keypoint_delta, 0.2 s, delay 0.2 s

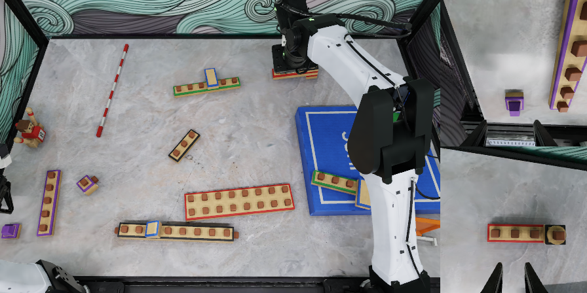R 186 629 566, 12 87 49, 99 -15 4, 26. L -479 642 178, -3 98 -17, 100 3 -1, 51. Camera 717, 0 89 45, 100 0 0

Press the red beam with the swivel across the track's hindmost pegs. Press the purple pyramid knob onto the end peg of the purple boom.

R502511508508496506499497504 L497519488516492484507497475
